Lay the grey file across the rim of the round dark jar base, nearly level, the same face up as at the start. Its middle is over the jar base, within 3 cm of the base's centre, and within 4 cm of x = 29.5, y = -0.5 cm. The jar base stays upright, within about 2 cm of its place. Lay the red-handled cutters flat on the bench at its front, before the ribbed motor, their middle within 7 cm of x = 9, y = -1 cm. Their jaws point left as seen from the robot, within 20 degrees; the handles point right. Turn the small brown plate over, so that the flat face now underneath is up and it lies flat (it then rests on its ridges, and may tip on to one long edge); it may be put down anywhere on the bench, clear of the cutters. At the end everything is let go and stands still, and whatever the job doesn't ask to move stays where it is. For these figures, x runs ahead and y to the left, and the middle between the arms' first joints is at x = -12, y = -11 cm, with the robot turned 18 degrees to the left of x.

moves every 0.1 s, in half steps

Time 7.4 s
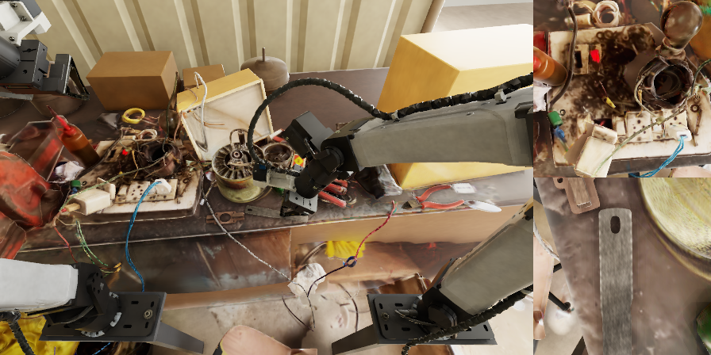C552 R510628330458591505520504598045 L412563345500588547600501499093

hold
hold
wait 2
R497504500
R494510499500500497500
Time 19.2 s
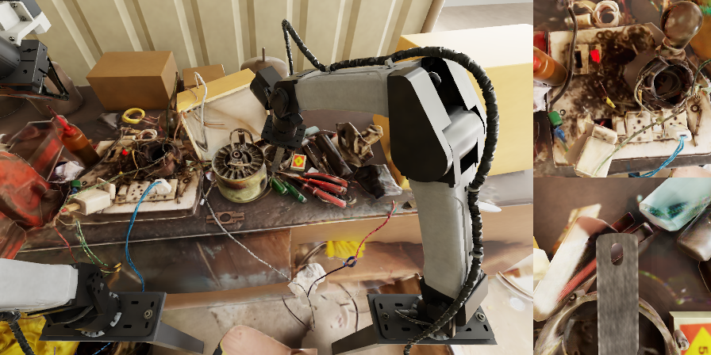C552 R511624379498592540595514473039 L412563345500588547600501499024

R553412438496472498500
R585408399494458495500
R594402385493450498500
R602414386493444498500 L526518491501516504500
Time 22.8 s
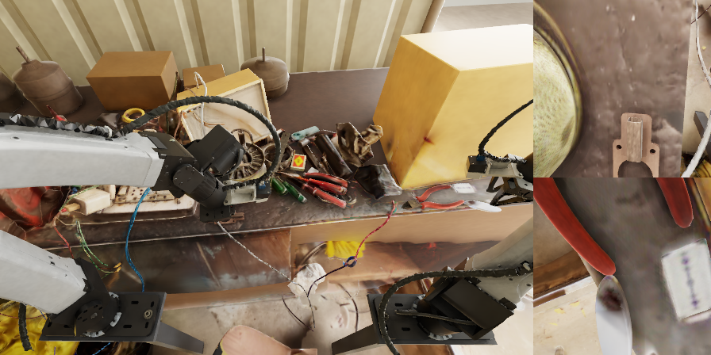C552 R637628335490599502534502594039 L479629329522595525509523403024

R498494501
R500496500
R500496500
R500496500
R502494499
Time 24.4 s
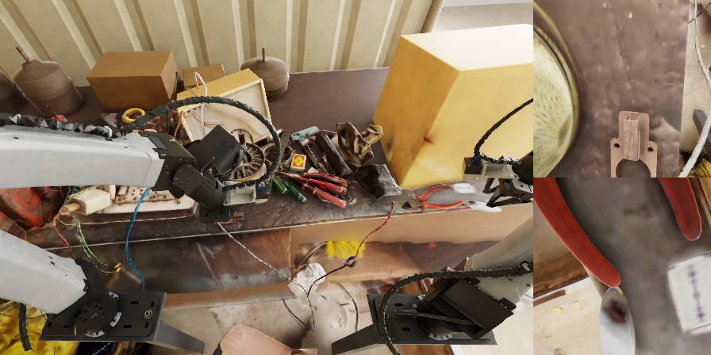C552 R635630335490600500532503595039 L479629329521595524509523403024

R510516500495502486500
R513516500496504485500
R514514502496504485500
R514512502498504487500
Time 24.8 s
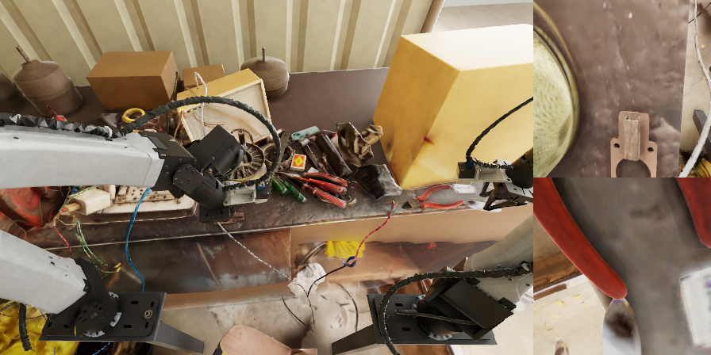C552 R635632334494600498532503595039 L479629329521595524509523403024

R515512504499504488500
R514512505497504490500
R512514503498504491500
R510514503498502494500
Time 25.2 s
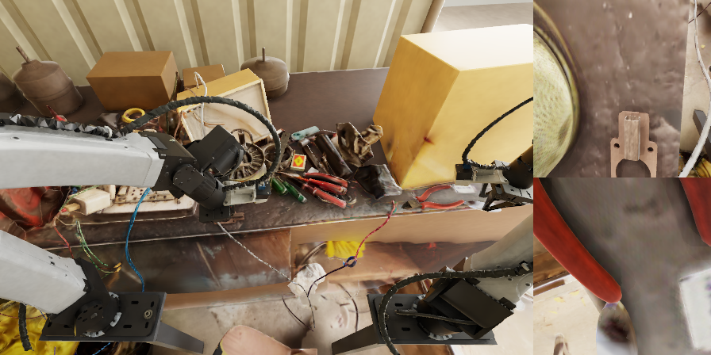C552 R636634335497600498532503595039 L479629329521595524509523403024

R508518501498502494500
R508518501498502494500
R508520501
R508520501
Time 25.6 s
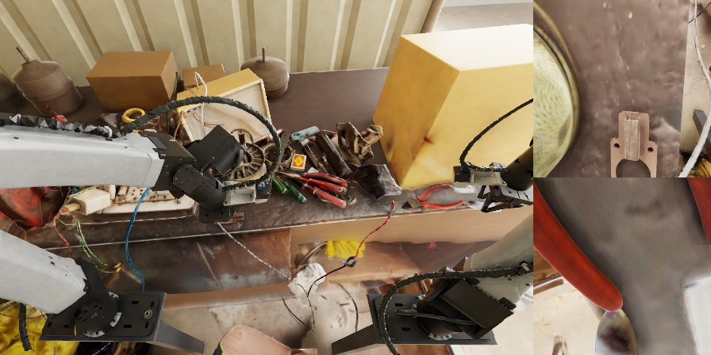C552 R636635335498600499532502595039 L479629329521595524509523403024

R508522501
R507524500
R507522500
R507520500
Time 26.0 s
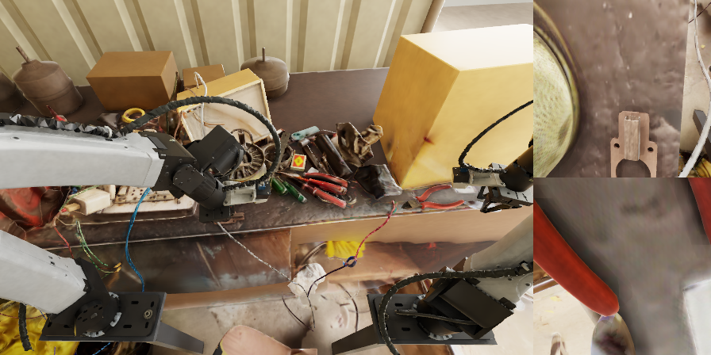C552 R636636335499600500532501595039 L479629329521595524509523403024

R506518498
R506518498494502499500
R505518496494502499500
R505518496494502499500
R503516498
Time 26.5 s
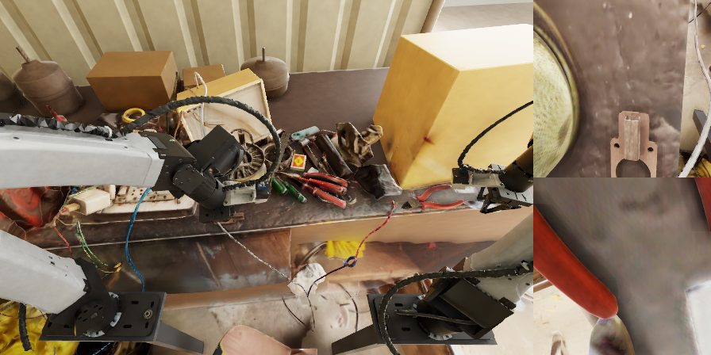C552 R636637335499600499533502595039 L479629329521595524509523403024

R502512499
R501506502
R500500500
hold
R500498500
R500496500
hold
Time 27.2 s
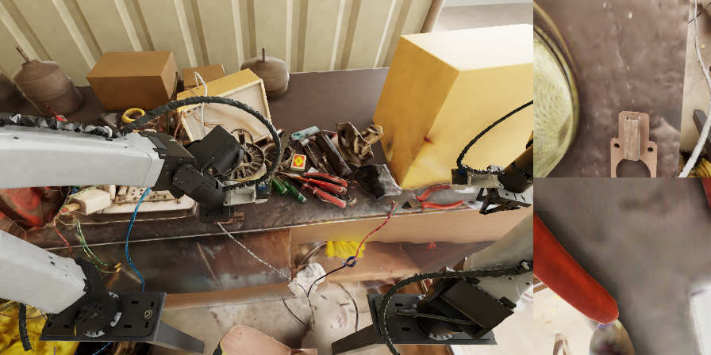C552 R637637335499600498533502594039 L479629329521595524509523403024

R500496500500500500475
R500496500500500500475
R499496498500500500485
R499496498500500500492
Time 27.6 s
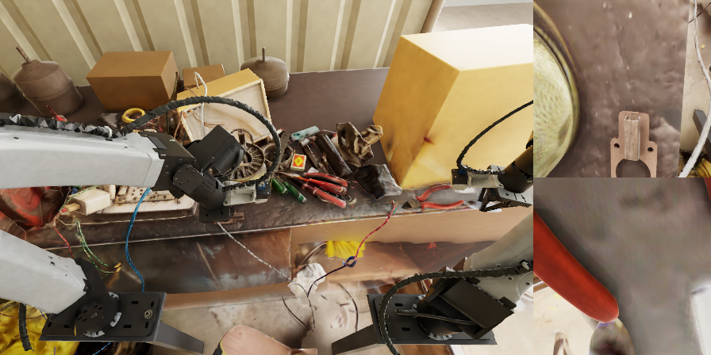C552 R637637334500600498533502594022 L479629329521595524509523403024

R497496500500500500492
R497496500500500500492
R497496500
R500496500
R499498498
R500498500
R502496506
R503494510
R504494512
R506496515
R508502517
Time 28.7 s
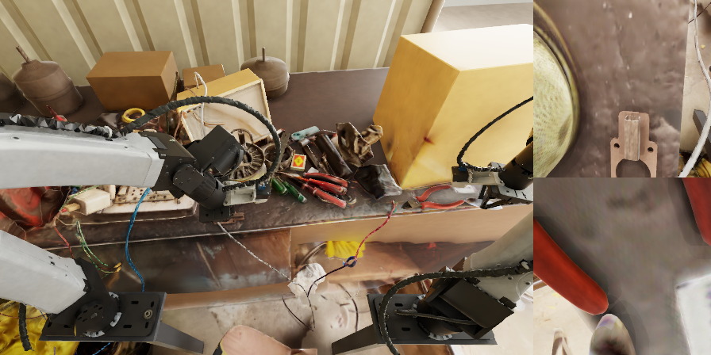C552 R637636336500600498533502594022 L479629329521595524509523403024

R507506512
R504508509
R501508504
R502508503
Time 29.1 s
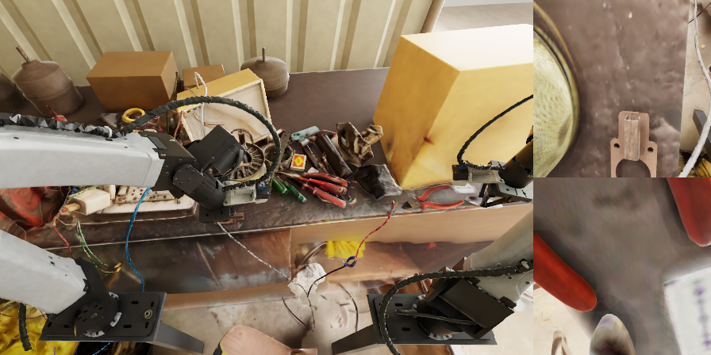C552 R637636337500600498533502594022 L479629329521595524509523403024

R504508505
R504508505
R502506503
R502504503
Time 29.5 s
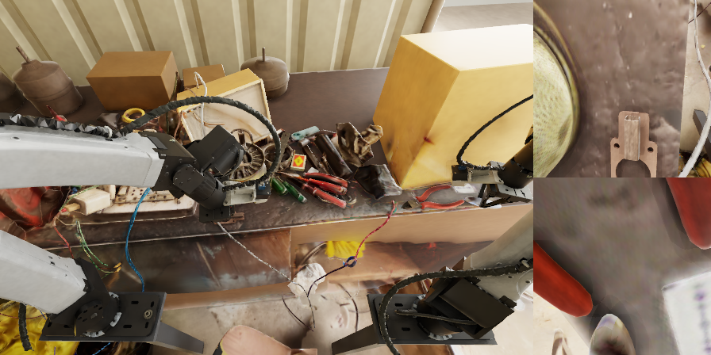C552 R638637337500600497533503594022 L479629329521595524509523403024

R501500502
hold
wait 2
R501500502501500502514
R500500503501500502513
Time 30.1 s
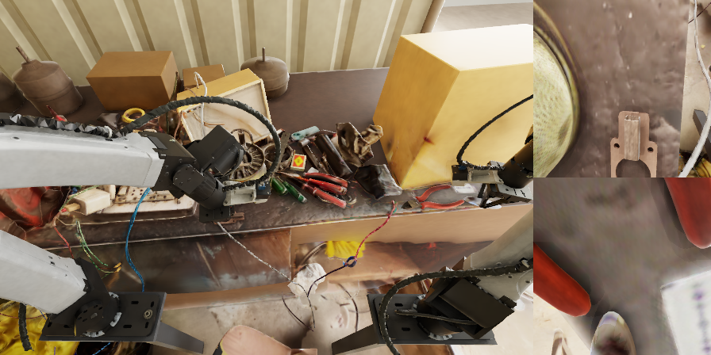C552 R638637337500600498533502594030 L479629329521595524509523403024

R500500503501500502509
hold
hold
hold
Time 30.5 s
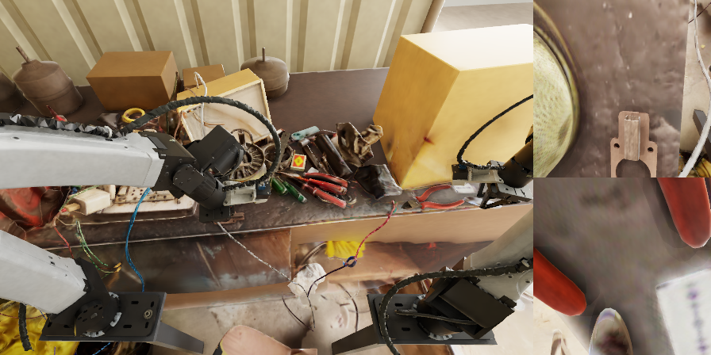C552 R638637337500600498533502594034 L479629329521595524509523403024

hold
hold
R499474498
R499448496
R461436491505496514500
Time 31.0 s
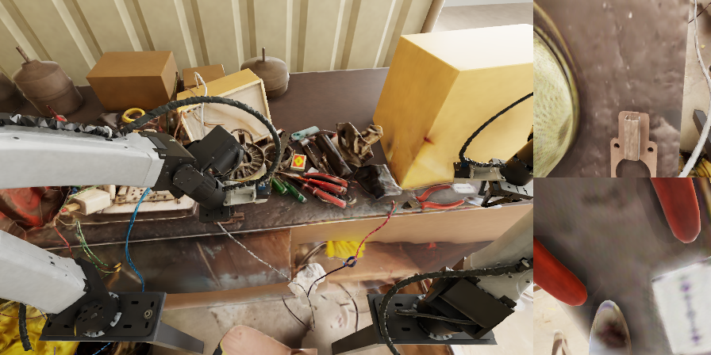C552 R638634338498600498533503594034 L479629329521595524509523403024

R420432487509492526500
R374442479515488541500
R344460474517484552500
R350486477514484549500
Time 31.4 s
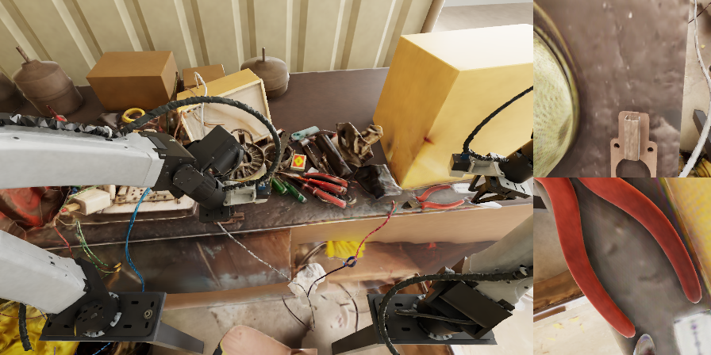C552 R622628335481598503530503596034 L479629329521595524509523403024

R376500485512486543500
R424500495512490526500
R459494498511494514500
R480488500509496506500
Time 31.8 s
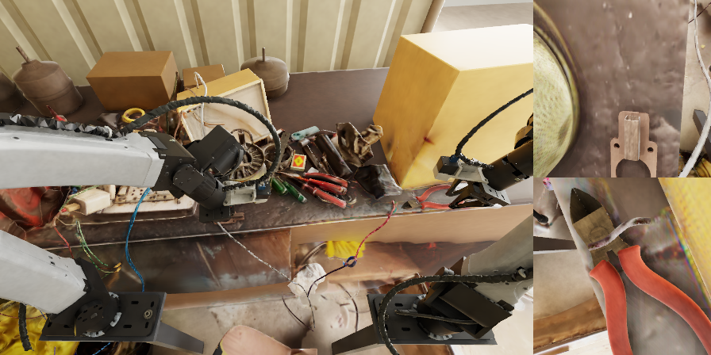C552 R611629334466594505526504596034 L479629329521595524509523403024

R488486501508496501500
R490488500506496501500
R492488499504496499500
R493492498
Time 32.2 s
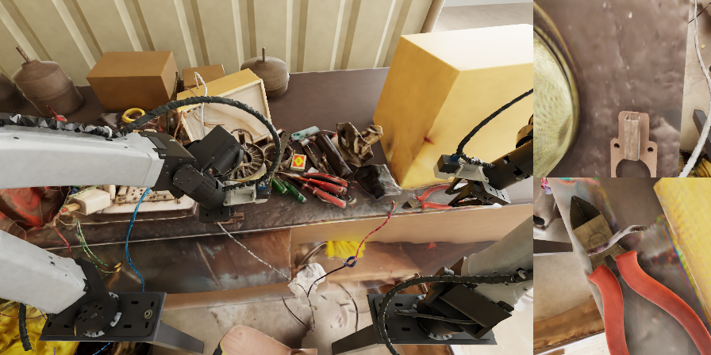C552 R611628334466594507525502597034 L479629329521595524509523403024

R493496498
R493500498
R496500498
hold
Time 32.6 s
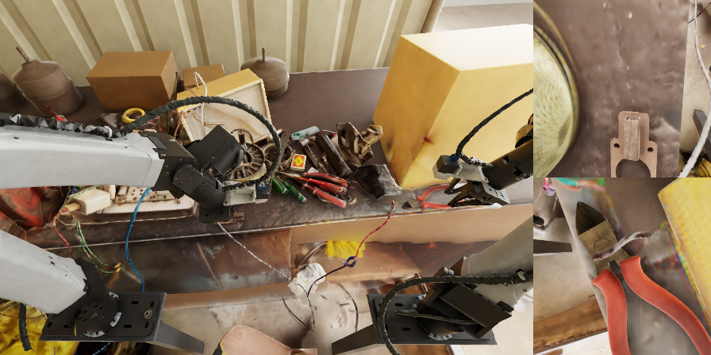C552 R610628334466594507524502597034 L479629329521595524509523403024

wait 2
R497506500 L503506500
R496510501 L504510499
R496512501500502500500 L506512501
R496514505 L506514501
R499516508500506497500 L506516501
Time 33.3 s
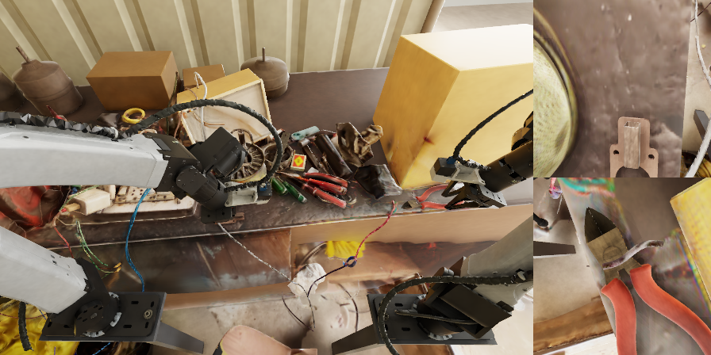C552 R608629333465593506524503597034 L479630329521595524509523403024

R501516512502506496500 L504514499499500498500
R501516512502506496500 L504514499
R503518510502506496500 L504514499
R503516510500506497500 L504512499
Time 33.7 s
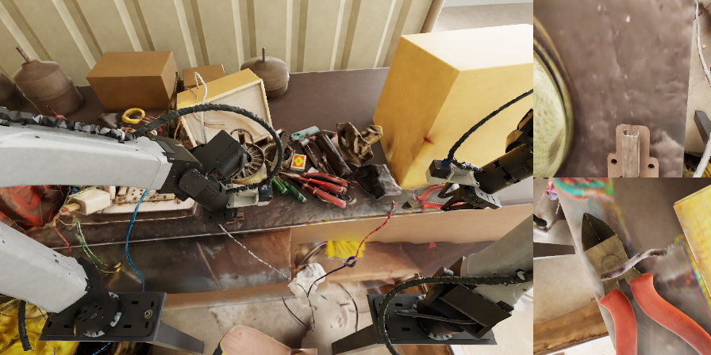C552 R607631333465594506524503597034 L480632329521595524509523403024

R503518510500506497500 L503512498
R503520510500506497500 L503512498
R503522508 L500512497
R503524508 L500512497
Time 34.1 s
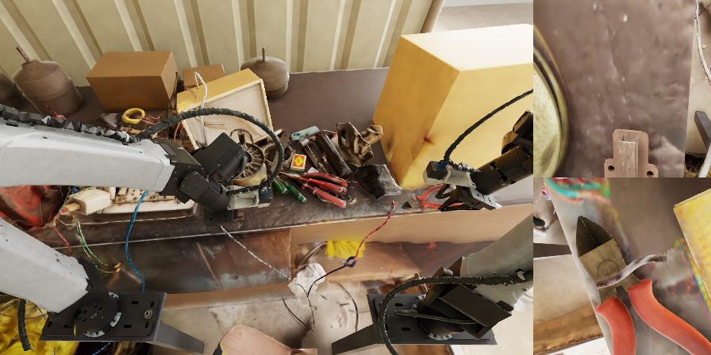C552 R607632334466594507524502597034 L480634329521595524508523403024

R502526509 L500512497
R500524507 L502510499
R502522506 L502512499
R505518506 L502514499
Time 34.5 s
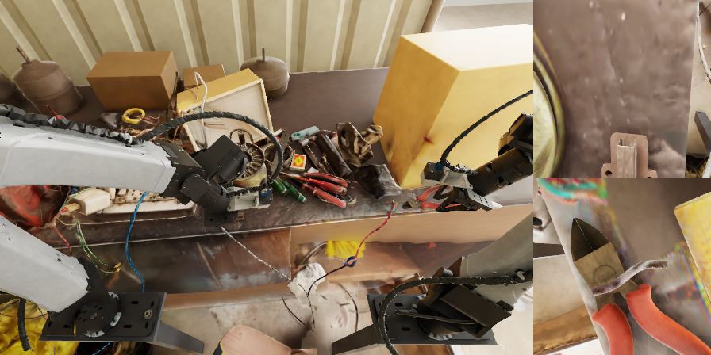C552 R606633334467594507524501597034 L480635329521595524508523403024

R504516505 L500516497
R502516503 L500516497
R502516503 L502516499
R502514503 L502516499
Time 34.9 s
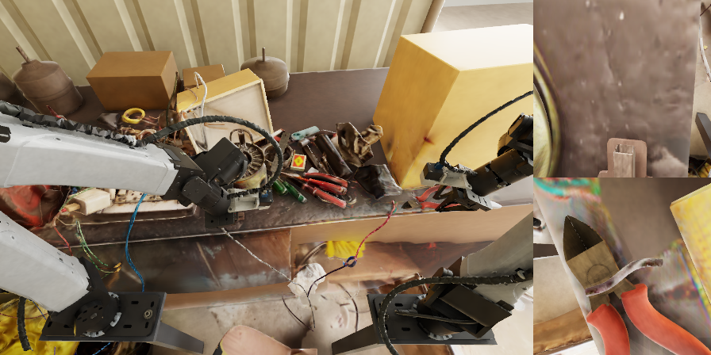C552 R607635335467594507526502597034 L480636330522594525509523403024

R501510502 L500516497
R501504502 L495516494
R500500500 L500500500500500500500
R500500500 L500500500
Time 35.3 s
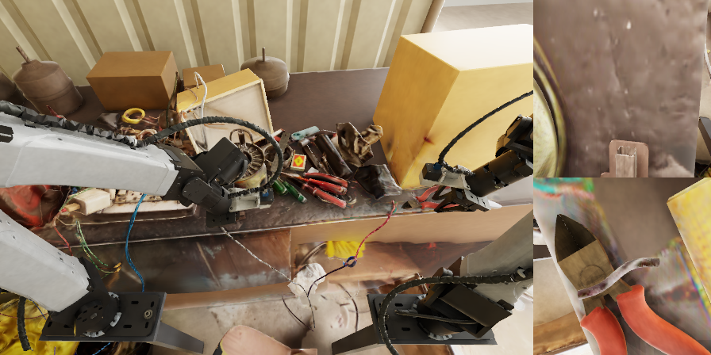C552 R607636335467594507527502596034 L481636330523594526509524403024

hold
hold
R500500500500500500466 L500500500500500500476
R500500500500500500466 L500500500500500500476
R500500500500500500486 L500500500500500500491
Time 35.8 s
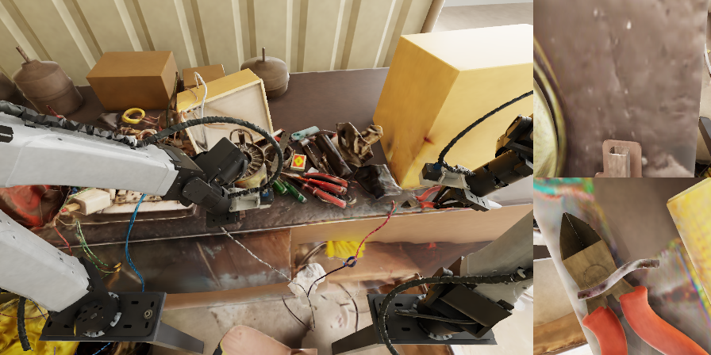C552 R607635335467594507527502596013 L481636330523594526509524403009

R500500500500500500488 L500500500500500500492
R502500499500500500488 L500500500500500500492
R502500499500500500488 L500500500500500500492
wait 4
R501496484 L524498502
R503492470 L548494504
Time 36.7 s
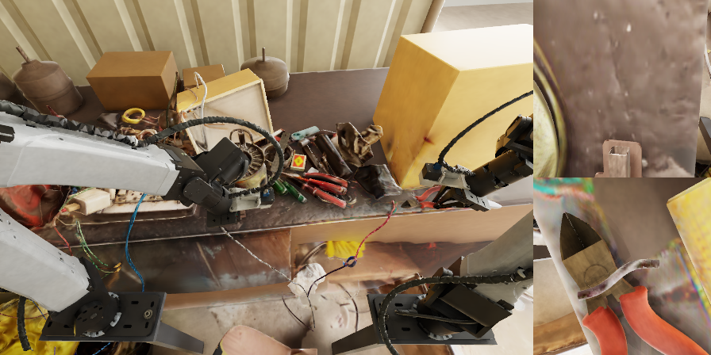C552 R607635335467594508527502596013 L482636330523594526508525403009

R502480456 L571486505
R503466443499500498490 L576478505
R498432454496502495490 L554434502
R491400472498502491490 L531394502500492500492
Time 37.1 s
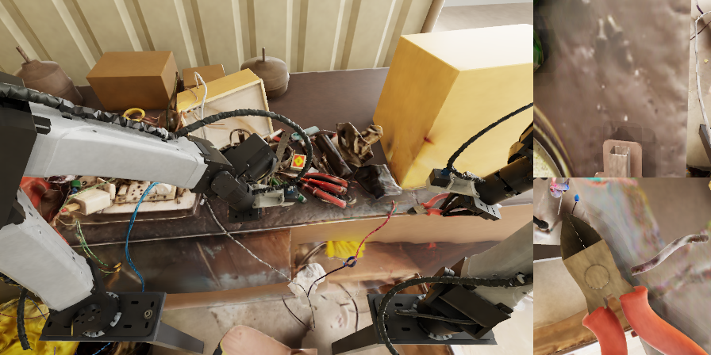C552 R607632328467594507530503595013 L494632331523594525506524403009

R447390482502508493490 L503364498491486492492
R404394485506516498490 L485346494484480482492
R363412480505524504490 L464362492468468464492
R342430473503530510490 L453386490453458450492
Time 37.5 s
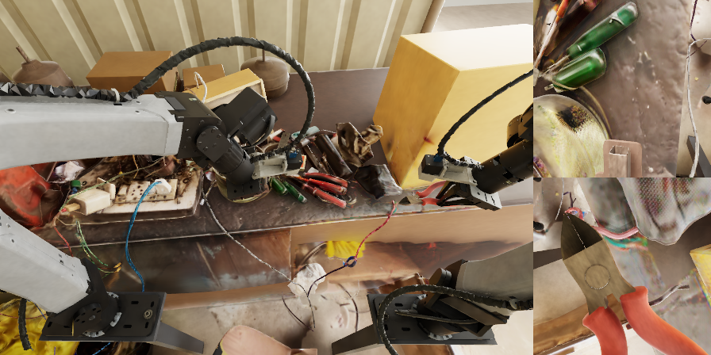C552 R593618326473595512532497595013 L494611333531592523518518403008

R337452479502534513490 L446420488443454440492
R339464488505534514490 L457432482440454433492
R340478497506534511490 L466440478439456428492
R344486509509536508490 L470440477439458425492
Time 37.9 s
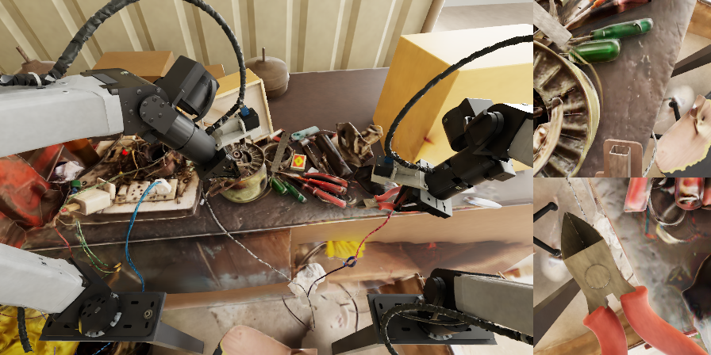C552 R565614320470595511535500594013 L484602334552584512545484412008

R349492518510536507490 L477436482441458421492
R356496528515540504490 L479430488445458419492
R356496538519542506490 L481422492448458417492
R351494544522542506490 L479418496449458415492
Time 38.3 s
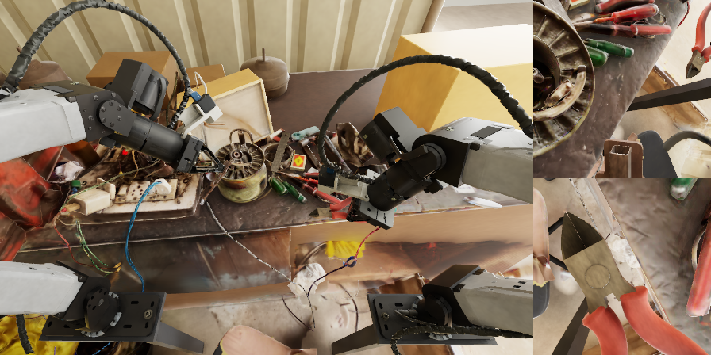C552 R541618317473596511539500592013 L477597334575565510555446437008

R346494548523540508490 L478414497451458417492
R338486554526538511490 L476412501451458417492
R339484562530534517490 L474410502452458416492
R346490565530532520490 L471410504453458417492
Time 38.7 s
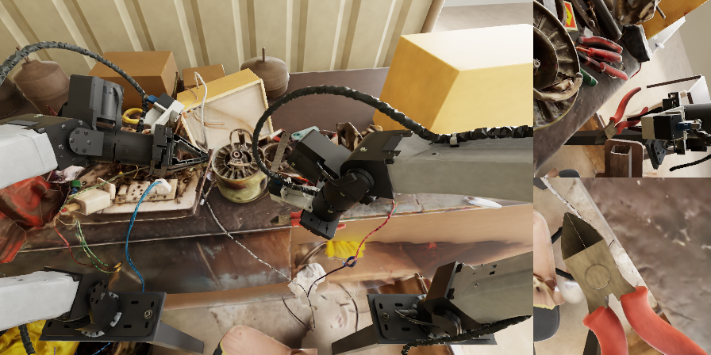C552 R520624316480597514546497589013 L471590335590539521544415471008

R375510563527526520490 L470410507459462421492
R395524560524520519490 L470408510462466426492
R417524559523516520490 L482422506478480447492
R426518555523512520490 L492436503492492466492
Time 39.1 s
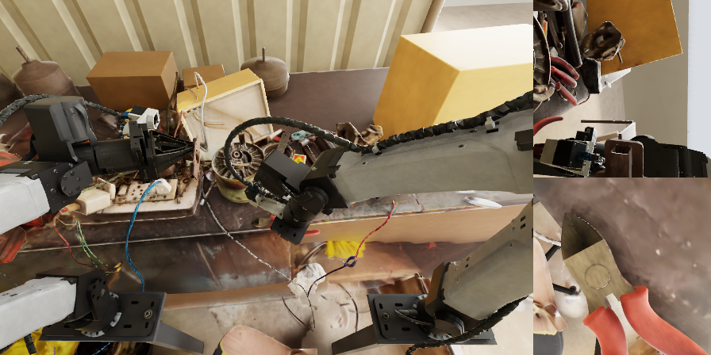C552 R510634319481597518552494585013 L466583337592517534519402497008

R435504551521508522490 L502448499504500482492
R448502544520506517490 L499464496507502490492
R462496536518504514490 L500476493507504492492
R472494529516504511490 L498480491508504494492
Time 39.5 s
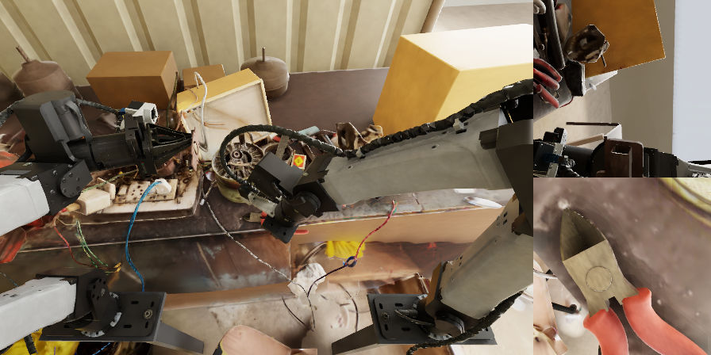C552 R505635322476595522554494584013 L466579337593512535513401498008

R478494524513504508490 L500484493508502497492
R481494524512504506490 L499490496507502500492
R482494523512504506490 L500496497
R482494523512504506490
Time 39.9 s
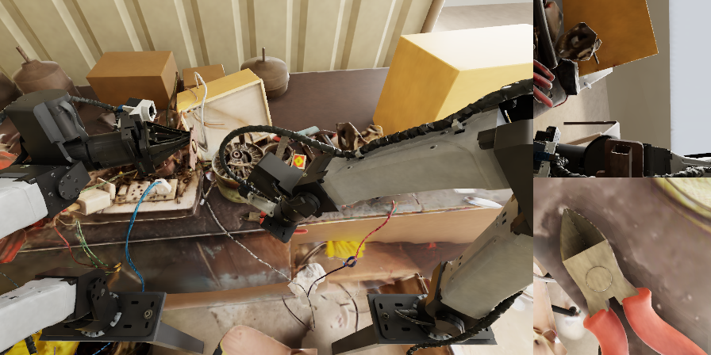C552 R505635322476594522554494584013 L466577336594510534512401495008

R482494523512504506490
R482494523512504506490
R482488523510504507490
R484484525510504507490
R484484525511504504490
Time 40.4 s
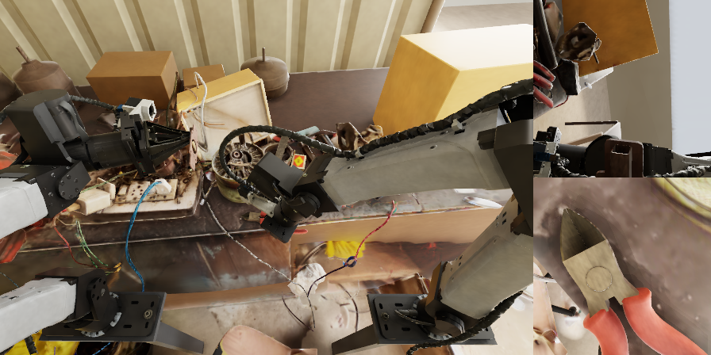C552 R504635322476594522554494584013 L466577336594510534512401494008

R484484525510504503490
R484488525510504503490
R484490525508504501490
R484492525510504503490
